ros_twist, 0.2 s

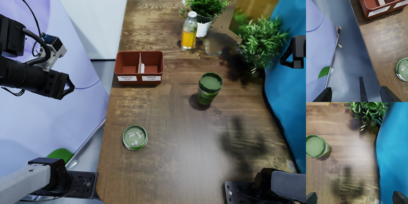R 269 -346 320, 48 2 -88, 3 -100 -1, 92. L 231 288 240, 48 -12 -87, -27 -96 -2, 64. Camera -70 -8 644, 53 6 -84, 6 -100 -3

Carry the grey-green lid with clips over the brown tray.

right_twist: {linear: {x: 0.000, y: 0.000, z: 0.000}, angular: {x: 0.00, y: 0.00, z: 0.00}}
right_gripper: {position: 0.092}
left_twist: {linear: {x: -0.057, y: -0.092, z: -0.087}, angular: {x: -0.02, y: -0.06, z: -0.37}}
left_gripper: {position: 0.054}
